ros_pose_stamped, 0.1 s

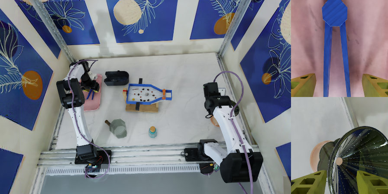R 205 -402 158, 29 -57 -77, -36 -81 46, 35. L 447 381 14, -3 0 -100, -11 -99 1, 53. Camera -177 -33 935, 52 4 -86, -1 -100 -5
right_pose: {position: {x: 0.2046, y: -0.4017, z: 0.1581}, orientation: {x: 0.931, y: -0.134, z: 0.197, w: 0.277}}
right_gripper: {position: 0.0349}
left_pose: {position: {x: 0.4474, y: 0.3807, z: 0.0144}, orientation: {x: 0.998, y: -0.057, z: -0.015, w: 0.002}}
left_gripper: {position: 0.0526}

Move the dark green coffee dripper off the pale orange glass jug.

right_pose: {position: {x: 0.2150, y: -0.3953, z: 0.1559}, orientation: {x: 0.935, y: -0.119, z: 0.210, w: 0.260}}
right_gripper: {position: 0.0342}
left_pose: {position: {x: 0.4515, y: 0.3813, z: 0.0154}, orientation: {x: 0.998, y: -0.057, z: 0.003, w: -0.002}}
left_gripper: {position: 0.0520}
